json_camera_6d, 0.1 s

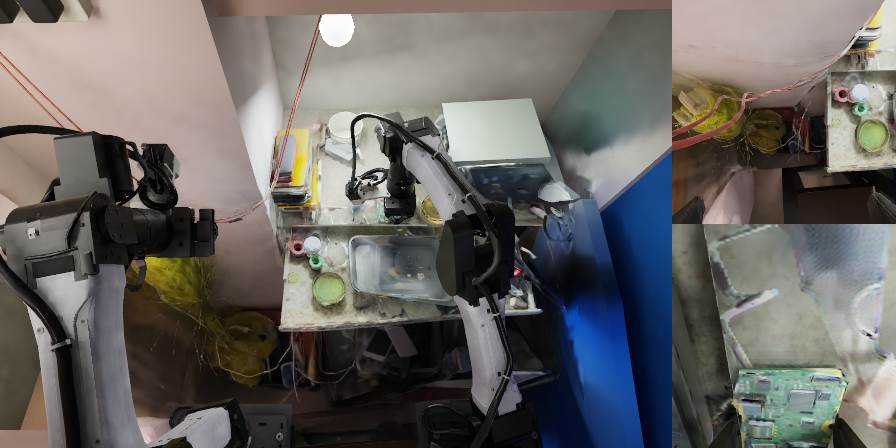R 137 -31 886, 2 50 87, 2 -87 50, 52. L -232 12 578, 4 1 100, 100 0 -4, 92. Camera 784, -2 -47 -88
{"right": {"position": [0.137, -0.031, 0.886], "rotation": [-1.000, -0.011, 0.029, 0.024, -0.868, 0.496], "gripper": 0.052}, "left": {"position": [-0.232, 0.012, 0.578], "rotation": [-0.003, -1.000, 0.008, 0.999, -0.003, -0.041], "gripper": 0.092}}

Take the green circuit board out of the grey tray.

{"right": {"position": [0.137, -0.031, 0.885], "rotation": [-1.000, -0.011, 0.030, 0.024, -0.865, 0.501], "gripper": 0.066}, "left": {"position": [-0.232, 0.011, 0.578], "rotation": [-0.003, -1.000, 0.007, 0.999, -0.003, -0.041], "gripper": 0.092}}
